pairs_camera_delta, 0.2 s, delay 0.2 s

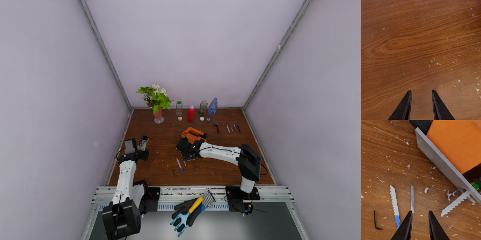R 50 250 845, -11 37 92, 96 -20 20, 24. L -238 217 829, 14 8 99, 97 20 -15, 29. Camera 895, 1 -63 -78

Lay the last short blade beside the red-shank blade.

R: position x=-16 y=+35 z=+8 rotation rx=+1.8 ry=+1.3 rz=+0.4 grip=-1 | L: position x=+0 y=+0 z=+0 rotation rx=+0.0 ry=+0.1 rz=+0.0 grip=+1
